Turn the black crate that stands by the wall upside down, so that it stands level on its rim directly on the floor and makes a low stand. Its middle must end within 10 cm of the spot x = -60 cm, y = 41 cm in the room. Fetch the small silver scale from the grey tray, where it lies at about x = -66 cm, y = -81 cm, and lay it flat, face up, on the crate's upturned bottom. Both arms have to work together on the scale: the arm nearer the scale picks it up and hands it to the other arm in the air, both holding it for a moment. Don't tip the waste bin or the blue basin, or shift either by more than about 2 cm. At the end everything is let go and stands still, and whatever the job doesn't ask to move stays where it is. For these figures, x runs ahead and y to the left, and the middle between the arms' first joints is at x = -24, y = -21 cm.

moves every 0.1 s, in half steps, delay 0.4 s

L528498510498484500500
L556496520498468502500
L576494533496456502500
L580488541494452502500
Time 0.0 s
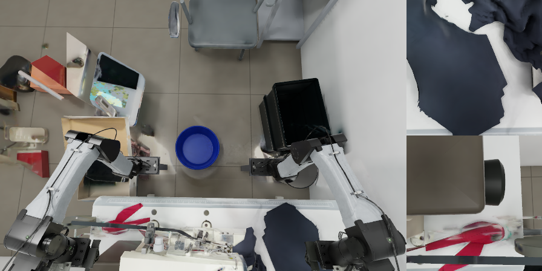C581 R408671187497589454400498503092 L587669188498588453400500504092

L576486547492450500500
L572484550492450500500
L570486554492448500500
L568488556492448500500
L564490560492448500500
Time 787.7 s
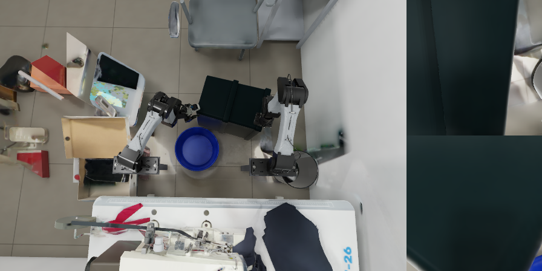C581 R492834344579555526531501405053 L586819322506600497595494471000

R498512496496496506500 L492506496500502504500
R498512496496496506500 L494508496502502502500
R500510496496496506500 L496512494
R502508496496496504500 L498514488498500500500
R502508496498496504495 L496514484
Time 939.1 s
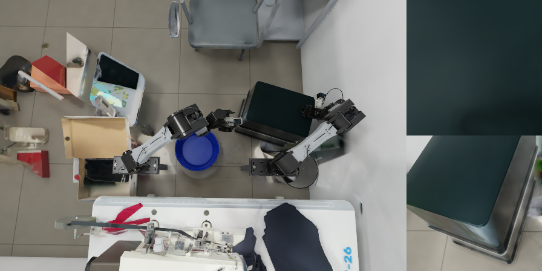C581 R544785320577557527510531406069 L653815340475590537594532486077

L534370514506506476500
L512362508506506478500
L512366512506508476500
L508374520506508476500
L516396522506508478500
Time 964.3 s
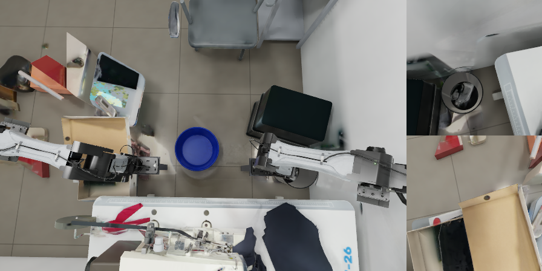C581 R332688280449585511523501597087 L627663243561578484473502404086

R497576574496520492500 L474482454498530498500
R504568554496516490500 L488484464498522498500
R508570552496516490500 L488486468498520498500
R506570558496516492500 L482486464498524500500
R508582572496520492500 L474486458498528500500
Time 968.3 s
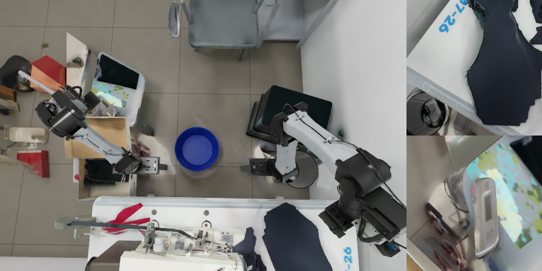C581 R346771340463585538572500569087 L601660215530579446412501452086

R534540488494506494500
R530534488494504494500
R528530490494504494500
R528528490494504494500
R528528490494504496500
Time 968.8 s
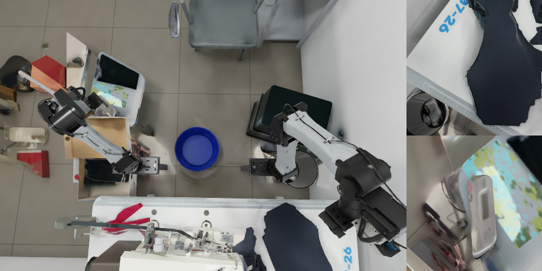C581 R348774341463585539573500568087 L601660215530579446412501452086

R528528490494504496500
R524524492494504496500
R512512494
R504502498
hold
hold
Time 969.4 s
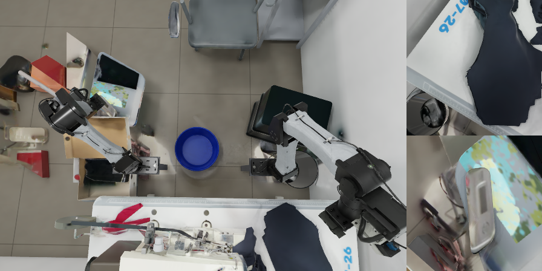C581 R351777340465586538574500567087 L601660215530579446412501452086

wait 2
R494508508500500498500
R488516514498498498500
R478534528496498494500
R468540540494496494500
R460548550494496494500
R458554554494494494500
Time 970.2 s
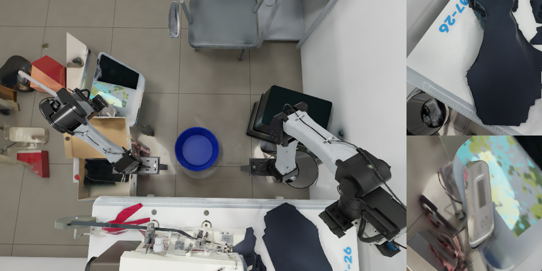C581 R352779339467587537575501566087 L601660215530579446412501452086

R464546544496494494500
R466550540496492494500
R464554540494492492500
R466548536496492494500
R470554532494492494500
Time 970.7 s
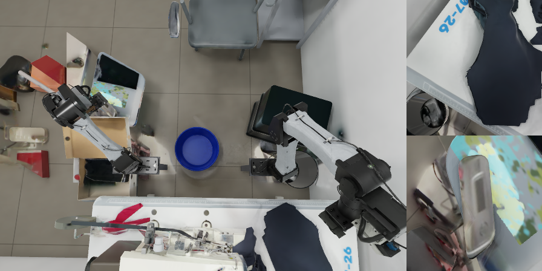C581 R348789345472591531575501566087 L601660215530579446412501452086

R472560532494492494500
R474554530496492496500
R480560522494492494500
R480560520492492494500
R478558522494492496500
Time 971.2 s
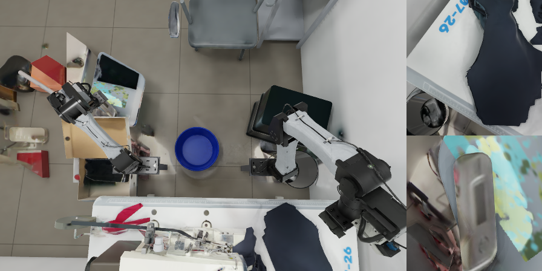C581 R344802351478594525574500567087 L601660215530579446412501452086

R482534516498492500500
R484526512498492500505
R482522512498492500505
R482526514498492500500
R486526508496492500500
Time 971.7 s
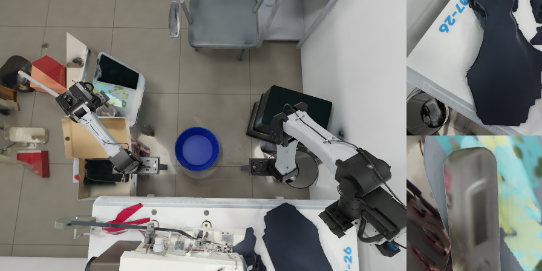C581 R341817355483597519573500568087 L601660215530579446412501452086

R490522506496494500500
R488516506498494500500
R486514508500494500500
R486514508500494500500
R488516506498494500500
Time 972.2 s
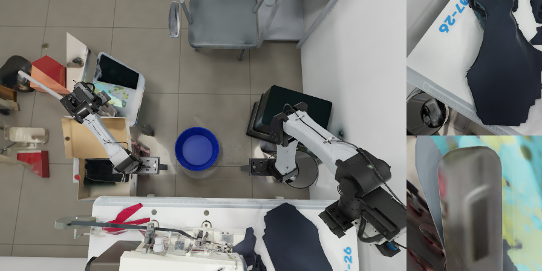C581 R340823356485598516572500569091 L601660215530579446412501452086

R490512504498494500500
R490504504500494502500
R490500504500494502500
R490496504500494502500
R488496504500494502500
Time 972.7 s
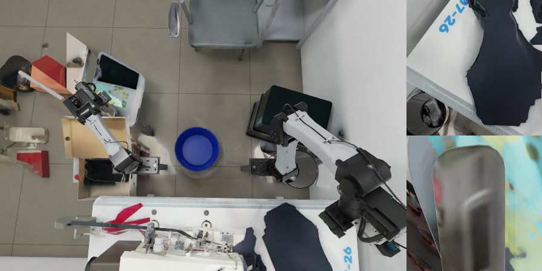C581 R340826357486598515572500569091 L601660215530579446412501452086

R490498504500494502500
R492498504
R496500500
hold
hold
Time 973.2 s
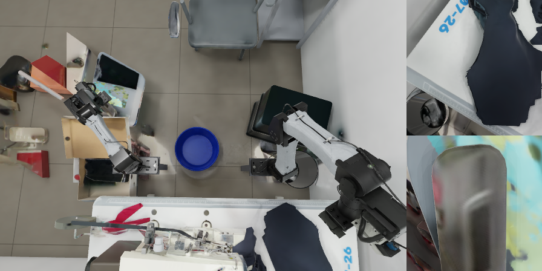C581 R340827357486598514572500570091 L601660215530578446412501452086

hold
hold
hold
R500516500
R500530500
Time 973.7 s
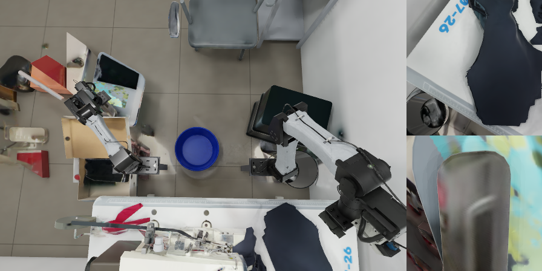C581 R339827357485598514570500571091 L601660215530578446412501452086

R502542496
R504542492
R502532496
R498522500
R494514504
R496514502
R498512500
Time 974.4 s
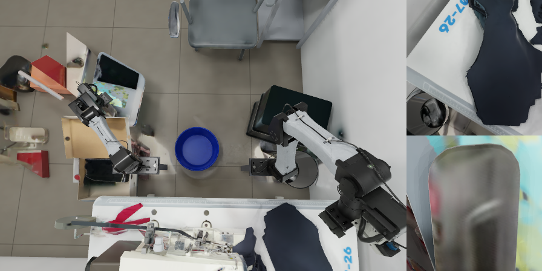C581 R339833357485598514570501571091 L601660215530579446412501452086

R498514498
R498514498
R498512500
R498508500
R498504500500500500495
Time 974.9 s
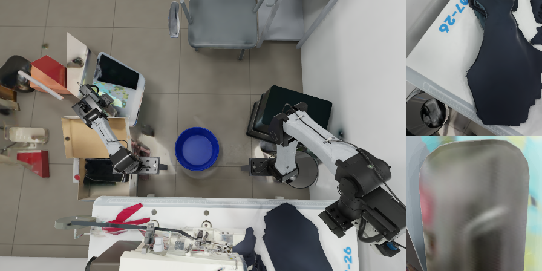C581 R339837357485598514570501571091 L601660215530579446412501452086

R496500500502500500495
R496498500502500500490
R498498500502500500490
R498498500502500500490
R498498500500500500490
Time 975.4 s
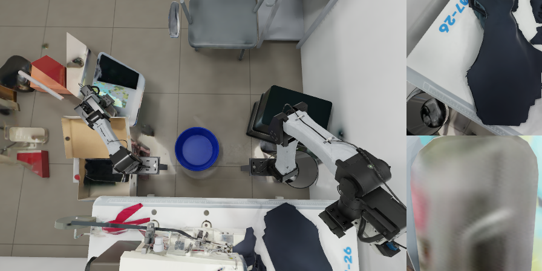C581 R339839357485598514570501571088 L601660215530579446412501452086

R500500496500500500490
R500498498500500500490
R500498498500500500490
R498494502500500500490
R496492504500500500490
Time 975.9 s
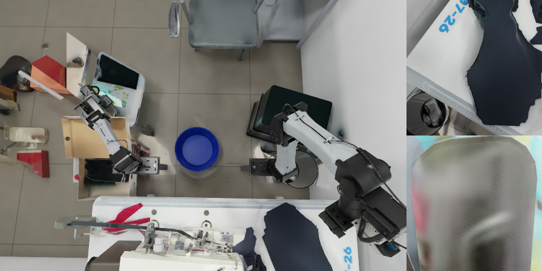C581 R339839357485598514570500571072 L601660215530579446412501452086

R496494504500502500490
R496494504500502500495
R496492506502502500495
R496492508502500500495
R498494506502500500505
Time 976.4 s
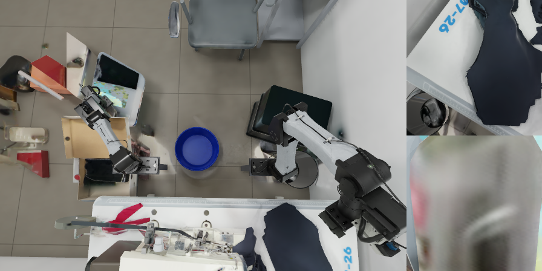C581 R339840356485598514570501571058 L601660215530579446412501452086

R496494506
R496494506
R498494504
R498494504
R498494504
R498494504
R498494504
R496494504
R498494502
R498494504
R498496504
R496496506
R496494504
R496490506
R496484506
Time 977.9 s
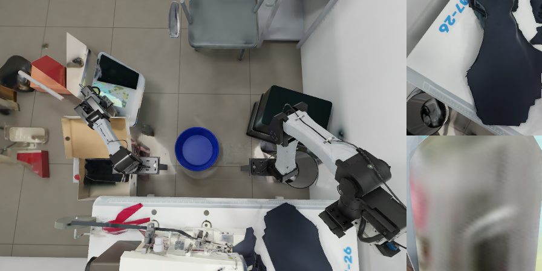C581 R340840356485598513570501571058 L601660215530579446412501452086

R496468508
R492452512
R486422522
R478396534508500506500
R470370542510500508500
R468358548510500510500
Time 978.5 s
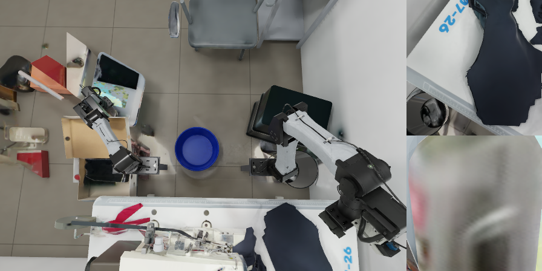C581 R341840354487599511570501571058 L601660215530579446412501452086

R474362544510500510500
R482374536508500506500
R492402526
R498426520
R500454516
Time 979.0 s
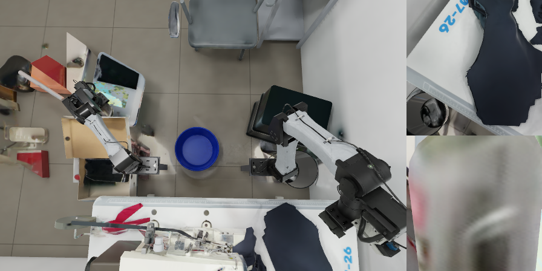C581 R340822355487599511570501571058 L601660215530579446412501452086

R500472514
R498480516
R496480516
R496480516
R496480516
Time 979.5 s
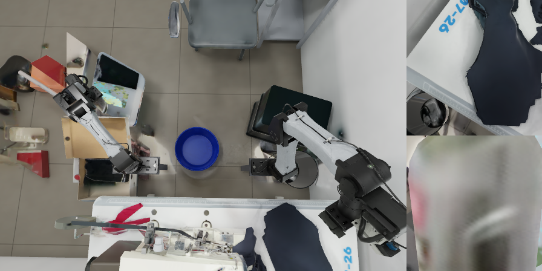C581 R339807358486598513570501571058 L601660215530579446412501452086

R496480516
R494482514
R494486510
R496494504
hold
hold
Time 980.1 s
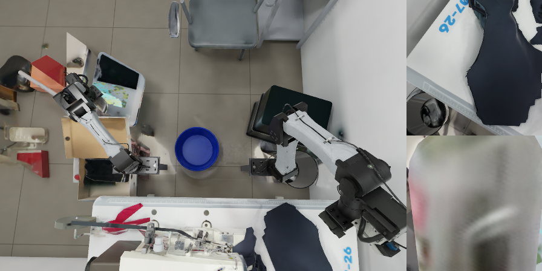C581 R339806358486598513570501571058 L601660215530579446412501452086

hold
R494472500502502504500
R490442500506502508500
R484416504510502510500
R480428510510502510500
R480426506512504510500
R488432492510504510500
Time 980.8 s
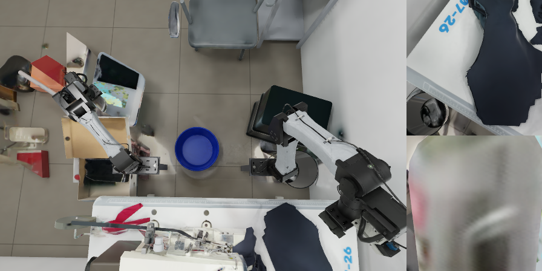C581 R339803359486598514570500571058 L601660215530579446412501452086

R496430480506506508500
R492450486506504506500
R486442486508504510500
R484434480508504510500
R488424470508504510500
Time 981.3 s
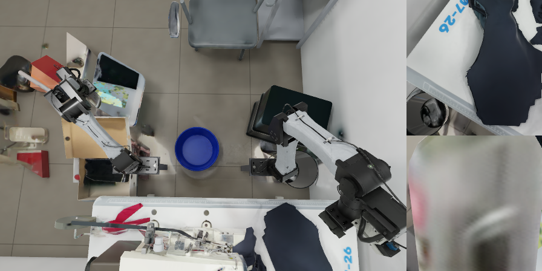C581 R337788361480596521571499571058 L601660215530579446412501452086

R482442480508502508500
R478440478508500508500
R480440472506500508500
R484434462504500508500
R482448472504500506500
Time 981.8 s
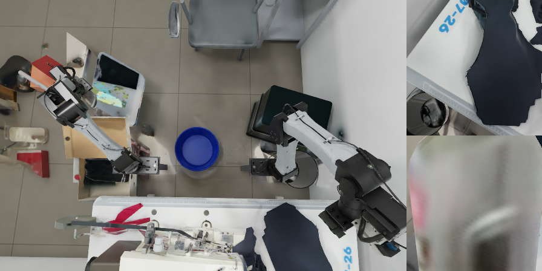C581 R338772358475593526572499570058 L601660215530579446412501452086

R480444472504498506500
R480444464502498506500
R482438454502496504500
R480454466
R478450466504496506500
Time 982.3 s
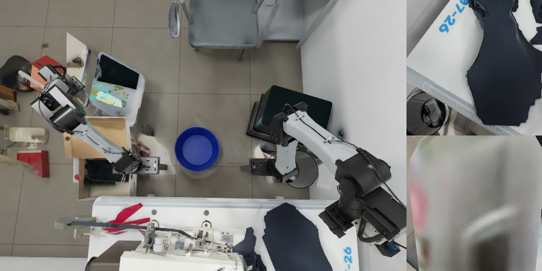C581 R335759355471591530571499570058 L601660215530579446412501452086

R482450460502496504500
R486442450500496504500
R482456462
R480450462502496506500
R484452456500496504500
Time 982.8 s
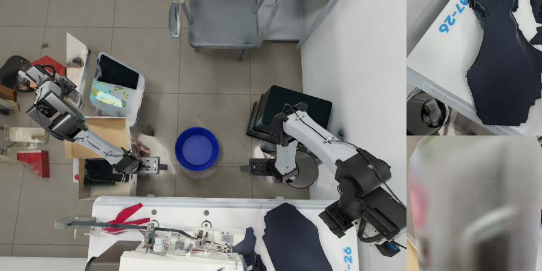C581 R333746350466588532568499573058 L601660215530579446412501452086

R484446446500494502500
R482458460500494504500
R484454460500494504500
R488454454500494502500
R486444444500492504500
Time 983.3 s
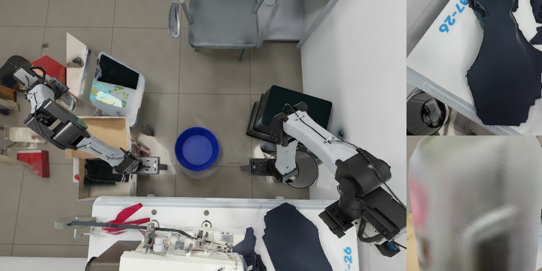C581 R331733341464588531565500576058 L601660215530579446412501452086

R478452460502494506500
R484450460502494506500
R490454456500494504500
R488444446500492504500
R482450460502494506500
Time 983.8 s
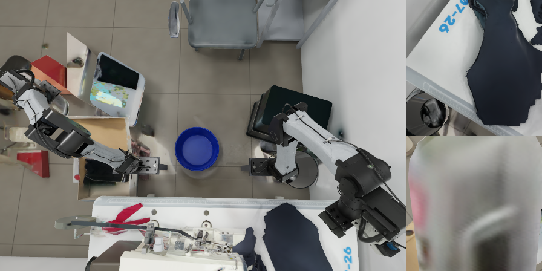C581 R331721332461587530561499580058 L601660215530579446412501452086

R484446460502494506500
R486444458500492506500
R488432448502490506500
R478436464504492510500
R478432462504492512500
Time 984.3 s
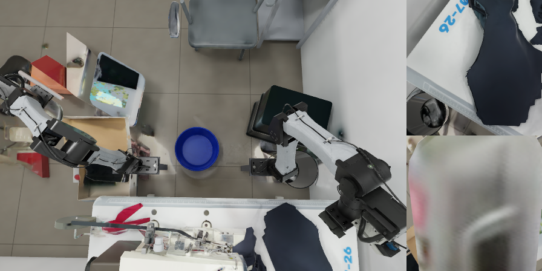C581 R332711323459587528556500583058 L601660215530579446412501452086

R486436456504492510500
R492436442502488508500
R484446458502492510500
R486444460502492510500
R490446452502490508500
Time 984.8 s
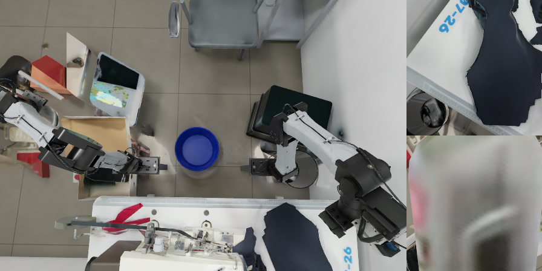C581 R334702313458587525551500586058 L601660215530579446412501452086

R496442438500486506500
R488448456502490510500
R488446456502490512500
R496450448500488508500
R502448434500484506500
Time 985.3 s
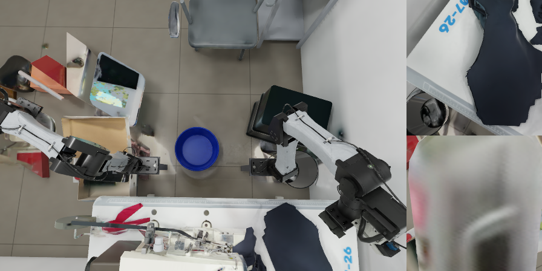C581 R337694303455587523545499590058 L601660215530579446412501452086

R492454454500488510500
R494452454502488510500
R500456446500486508500
R506456432500482506500
R496460452500486508500
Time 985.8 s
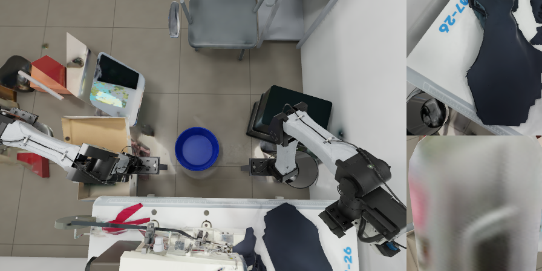C581 R341684290451585519535499594058 L601660215530579446412501452086

R498460452500486510500
R504462446498484508500
R512462430498478506500
R500466450498484506500
R500464450498484508500
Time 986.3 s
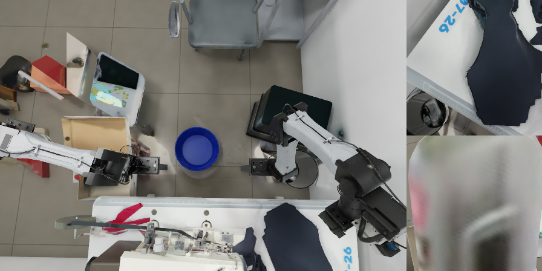C581 R346676279446583514525499597058 L601660215530579446412501452086

R506468442498480506500
R516468428498474506500
R506470448498482506500
R506468448498480508500
R510472442498476506500
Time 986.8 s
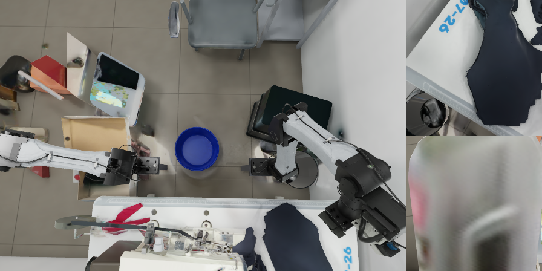C581 R352670268443582508512499599058 L601660215530579446412501452086

R518472430496472504500
R524468428496468508500
R526466428496466508500
R522472436496470506500
R524474436496468506500
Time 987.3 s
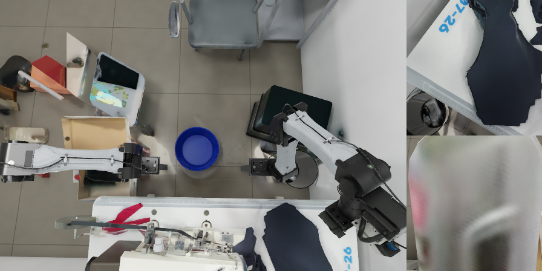C581 R359665256440580498495499600058 L601660215530579446412501452086

R528476434496466504500
R522482444496470502500
R526478446496468504500
R534480442496464504500
R524484450496470502500
